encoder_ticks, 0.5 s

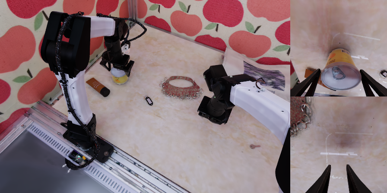R joints 42 114 85 -54 4 40, 305 -46 60, 12 3 -99, 3 -100 -2, 37. L joints 15 105 73 -56 1 4, 324 389 56, 2 0 -100, 17 -99 0, 92. Camera -96 -13 696, 47 29 -83, 52 -86 -1
2524,3344,3015,1428,2091,2504,37,2216,3246,2877,1408,2054,2099,92

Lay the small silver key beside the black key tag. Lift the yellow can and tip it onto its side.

2299,3206,2863,1393,2126,2804,38,2214,3267,2877,1411,2051,2096,92
